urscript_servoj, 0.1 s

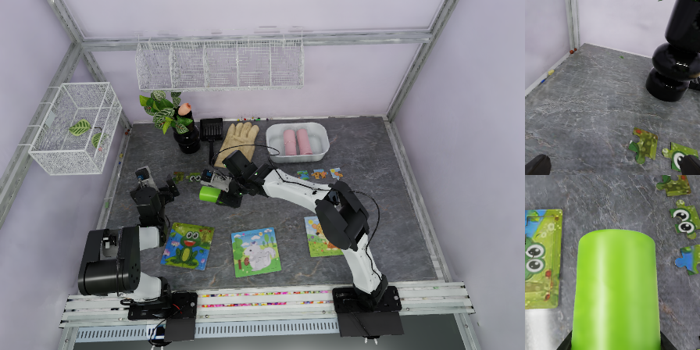R joints 49 123 96 -27 -18 -23, 320 140 107, 13 63 -76, 98 -21 0, 44. L joints 4 85 19 49 -8 -9, 379 362 114, 93 23 -30, 27 -96 10, 92. Camera -144 12 970, 53 -1 -85, -3 -100 0
servoj([0.8475, 2.1411, 1.6686, -0.4642, -0.3203, -0.3968]) # right
rq_move(133) # right
servoj([0.0715, 1.4905, 0.3350, 0.8558, -0.1473, -0.1639]) # left
rq_move(0) # left

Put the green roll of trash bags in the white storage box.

servoj([0.8454, 2.1457, 1.6666, -0.4585, -0.3279, -0.4032]) # right
rq_move(178) # right
